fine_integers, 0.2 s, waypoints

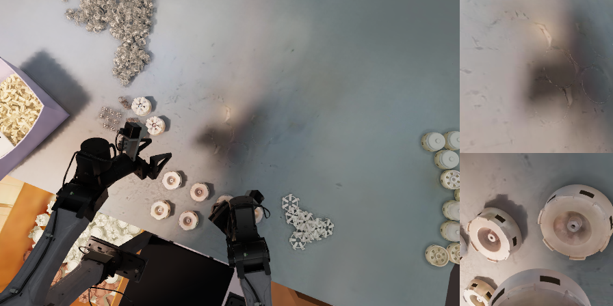R 283 -28 98, 10 41 -91, -38 -83 -42, 63. L 391 212 160, 67 -41 -62, -22 -90 36, 84. Camera 383 -11 897, 9 4 -99, 36 -93 0
28277,-2809,9830,-26473,5493,-160,6326,39090,21177,15970,24929,-945,10518,8445

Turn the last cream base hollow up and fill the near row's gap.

26263,-3722,9474,-28944,1179,-4058,5150,30897,26759,15498,27894,-4391,8052,8462
